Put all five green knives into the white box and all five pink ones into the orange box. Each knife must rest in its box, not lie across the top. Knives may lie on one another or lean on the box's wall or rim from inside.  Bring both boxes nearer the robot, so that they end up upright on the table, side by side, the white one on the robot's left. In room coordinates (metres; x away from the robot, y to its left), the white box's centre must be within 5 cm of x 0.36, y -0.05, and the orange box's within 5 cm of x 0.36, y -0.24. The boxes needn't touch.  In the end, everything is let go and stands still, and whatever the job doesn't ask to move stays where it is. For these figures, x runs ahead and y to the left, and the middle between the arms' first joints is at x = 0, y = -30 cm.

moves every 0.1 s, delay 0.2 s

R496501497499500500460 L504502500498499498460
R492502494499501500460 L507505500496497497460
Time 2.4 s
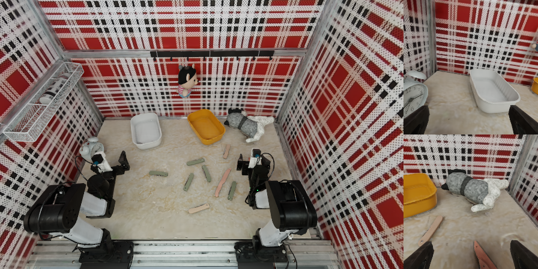C551 R563697379512521597599495489093 L403684373488494599599488511092

R487505490497502500468 L512509499492494493468
R484506486496504501489 L513510499488490489489
R485506484494506502494 L512512499485486486494
R487508483492509502500 L509516500481483484500
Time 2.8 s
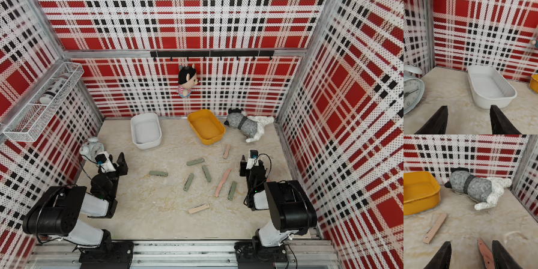C551 R560697378511521597599495490049 L406686373488498599599487511048

R489511482490511502500 L507525498477482484500
R491514481488512501500 L505531495475481484500
R492515482487513501500 L505532492474481484500
R493513483487513501500 L506531491475481485500
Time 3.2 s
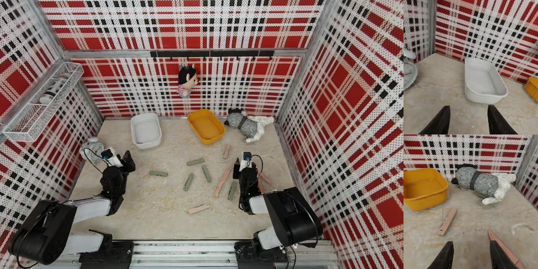C551 R551698373513526596599496488044 L414686374480514597594474523043

R492510484488513501500 L507528490476481485500
R492510483488513501500 L507527488476481485500
R492511482488514500500 L508529487475481485500
R493511482488514500500 L508530485475482486500
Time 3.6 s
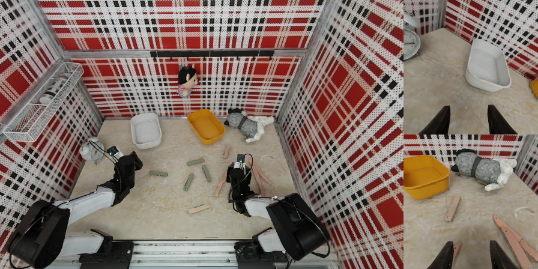C551 R545701368519537591598495482044 L420690375472537588584466542043

R493510481489514500500 L508529483475482486500
R494510480489514500500 L509527482475483487500
R494511480488514499500 L511526482475483486500
R494512479488513498500 L513525482476484486500
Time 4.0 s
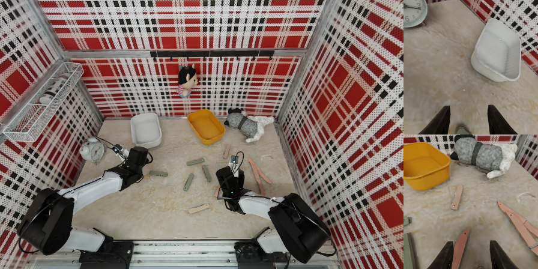C551 R539703364524546585597496475044 L425696375468559574571464560043

R495513479488513497500 L514525481475485485500
R495512477488513497500 L515524480475485485500
R496511477488513497500 L516522480475485485500
R496509477489513497500 L516521480475485485500
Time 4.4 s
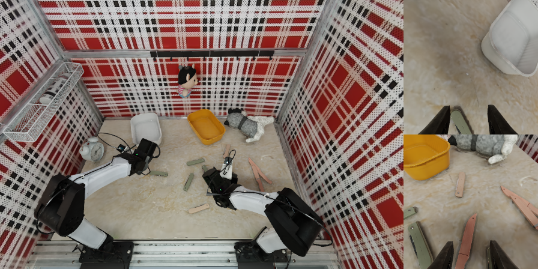C551 R532706360529556578595495468044 L431701375469577556556467576043

R497508477489513496500 L515520479475485485500
R497507477489512496500 L515520478474485485500
R497506478490511495500 L514518478475486486500
R499506479491510495500 L510516479476486487500
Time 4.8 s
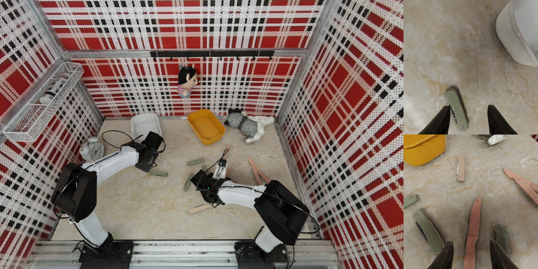C551 R527709356533563570592494462044 L437705375476588540543472586043

R501506480491508495500 L507513479479488490500
R502505482492507496500 L505510480481490491500
R503503484493505496500 L503509481482491493500
R502502486494504496500 L502507482483492494500
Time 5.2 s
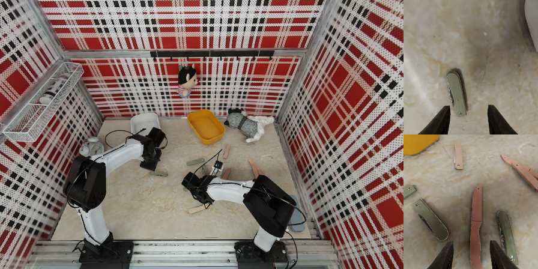C551 R522711352539568562588491454044 L443709374488597521528484594043

R502502487494504495500 L501507483484492495500
R501502488495503495500 L501507483484493495500
R501502488495503495500 L501506484485493496500
R504501489496502495500 L498505485487494498500
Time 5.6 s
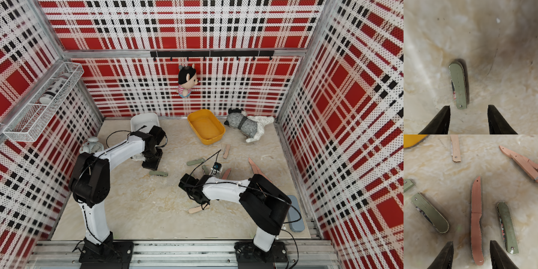C551 R520712349540571558587491451044 L446711373495599511522491597043

R506500491496501494500 L496504484489496500500
R507499493497501494500 L494502484491497501500
R507499494497501494500 L493502486492497501500
R507499495497500494500 L493502487492497502500
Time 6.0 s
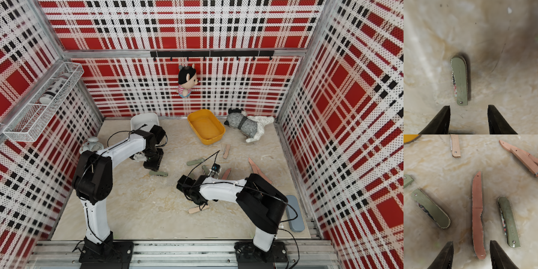C551 R519712348541572556586490450044 L447712373499600505518495598043

R507499495497500494500 L492502487492498502500
R507499495497500495500 L493501488493498502500
R505499496498500496500 L495501490495499502500
R504499497499500497500 L497500493497499501500
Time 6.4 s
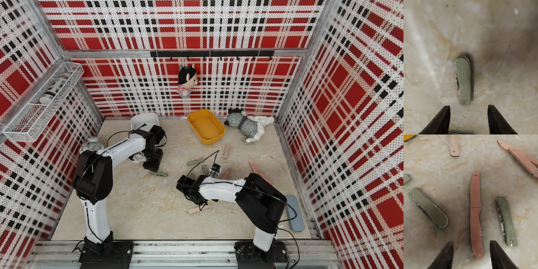C551 R519712347542572555586489450044 L447712372499600503517497599043

R502499499 L498500496
hold
hold
hold
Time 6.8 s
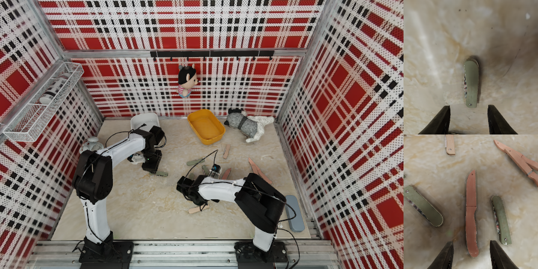C551 R521712346544572554585484450044 L446713370498600498516502599043

hold
R505503506502500502500 L500505501
R510507511503500503500 L501509501
R515513517504500506500 L501516501
R517514521505500509500 L502521501500499500500
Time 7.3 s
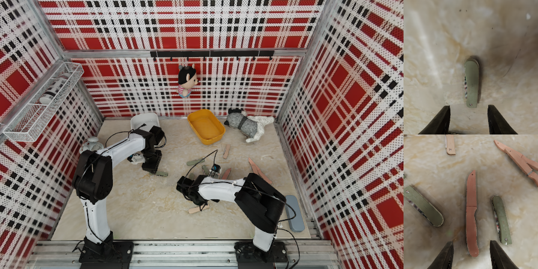C551 R520712346544572554585485450044 L446713369498600498516502599043

R510509520506499510500 L502521502
R501506519506497510500 L502518503
R496507517505497509500 L503514503
R497508515503497507500 L502512502501499500500
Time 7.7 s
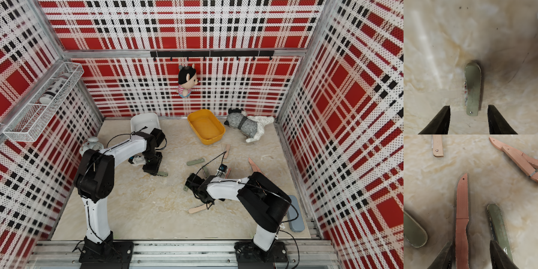C551 R528718350543572555585488448043 L446717369497600497515503599043

R499507513503498506500 L502512502
R500508510502498505500 L502512501
R500507506501498504500 L502510500
R501508506500498503500 L502509500
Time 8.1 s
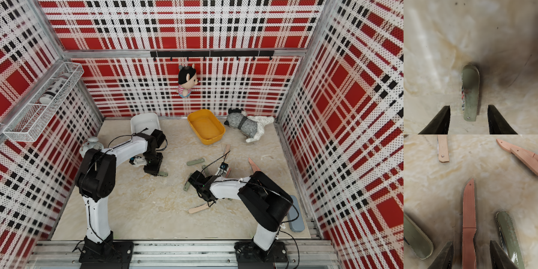C551 R528719354539571558586495448043 L446719370498600498514502599043

R501509506 L502509500
R503511506 L502510500
R503511504 L501510499
R502509502 L501508499
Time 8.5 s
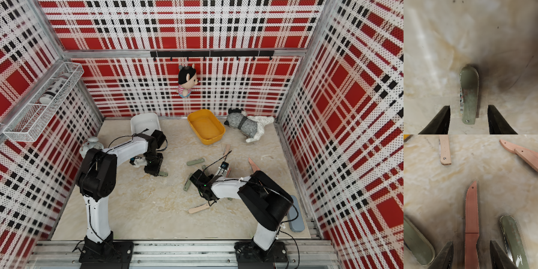C551 R528720356538571559586497449043 L446720370498600498513502599043

R500506502 L501507499
R500505501 L502506500
R501505500 L502506499
R501505500 L501505499
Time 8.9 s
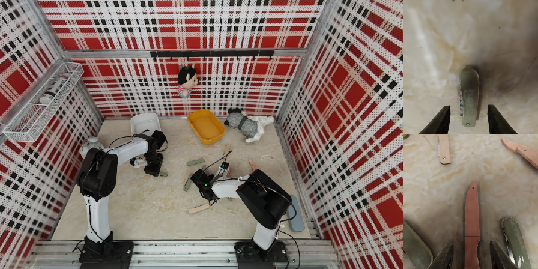C551 R528722357538571559586497449043 L446721370498600498513502599043

R501505500 L501503499
R500503500
hold
hold
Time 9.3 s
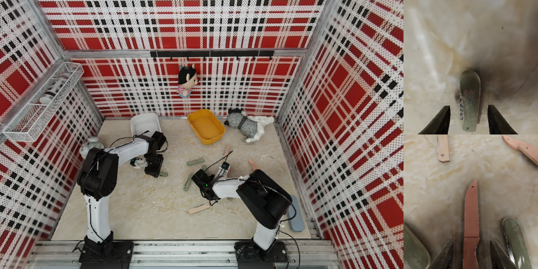C551 R529723357537572559586497450043 L446723370498600498513502599043

hold
hold
hold
R500503498 L500503500
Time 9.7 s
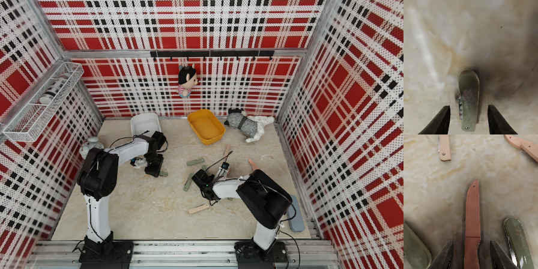C551 R528723357536572559587498450043 L446723370498600498513502599043

R499505497 L500506500
R498507496 L500508500
R498506497 L500506500
R499505501 L500505501
R499505503 L500505502
R499504504 L500505502
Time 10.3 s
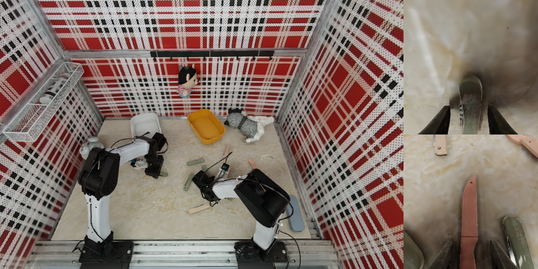C551 R529725356537573558587496450043 L446725370497600497513503599043

R499502502 L500503501
R499500502
hold
hold
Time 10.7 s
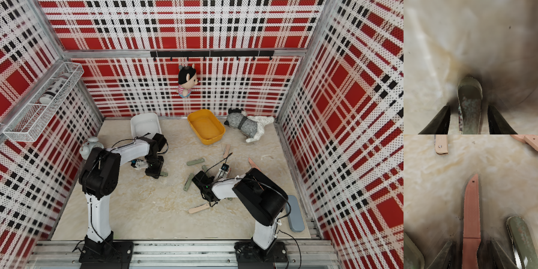C551 R528726357536573559587497450043 L446726370497600498513503599043

hold
hold
R500501500500500500466 L500500501501499500467
R500500500500500500466 L500500501501499500467
R500500500500500500482 L499500499500499500482
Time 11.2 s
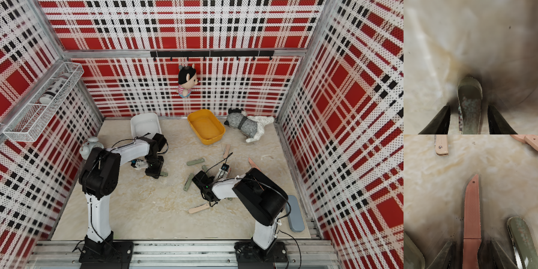C551 R528726357536572559587497450043 L446726370497600498513503599043

R500500500500500500489 L499500498499500500489
R500500500500500500489 L499500498499500500489
R500500500500500500489 L499500498499500500489
R500490500 L499493498
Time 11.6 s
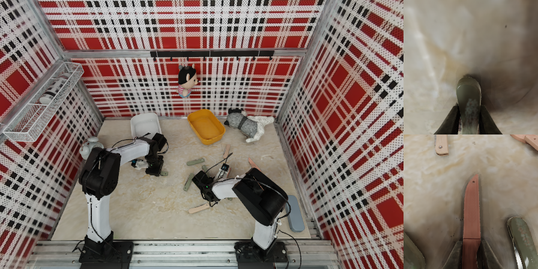C551 R528726357536572559587498450021 L446726371498600499513501599021

R500479500 L499485499
R500466501 L498475502
R498454504 L497466505
R495448509 L496460515
R496449510501499500490 L493460520
R498455513500495499490 L488464523
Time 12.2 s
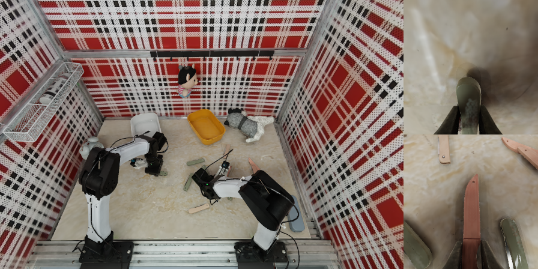C551 R529721357536573558587496450021 L446724370497600496513504599021

R498458517500492498490 L485470523
R496461523500488499490 L485477524
R491463529501485499490 L485484523498503501490
R488467535502482500490 L485486523500507502490
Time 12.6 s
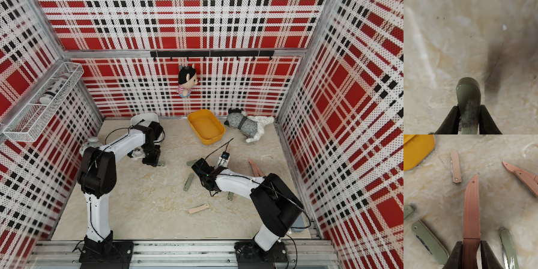C551 R528708362534572560588497453021 L444713379498600500510500599021

R485470539504480501490 L484485524502511502490
R482474543505479502490 L484483525504516503490
R479477546506479502490 L483482528506520504490
R476480549506479502490 L482482529508523504490
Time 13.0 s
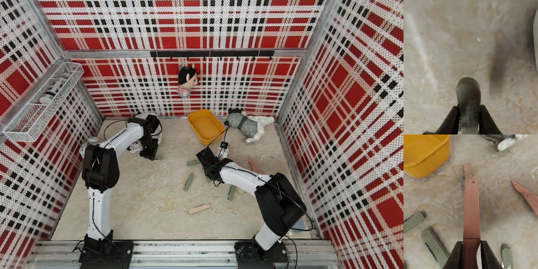C551 R527702371527573562594494466021 L440710386497600501515500599021

R476483549506478502490 L482483530508524505490
R476483549506478503490 L482483531509524505490
R476481549507478503490 L482483533510524505490
R475480550508478504490 L483483533510525505490
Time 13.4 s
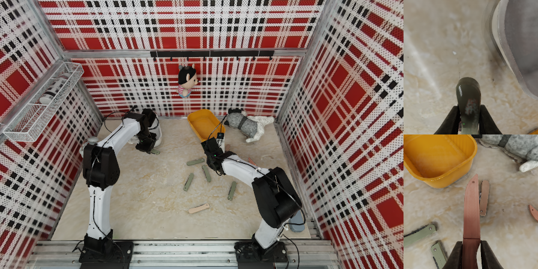C551 R524701383516573566598493483021 L436705394496600508533494594021

R475479550508478504490 L483482535510525505490
R476479549508478503490 L483481537511525505490
R476479549508478503490 L483481536511525505490
R476479548508478503490 L483481535511525505490
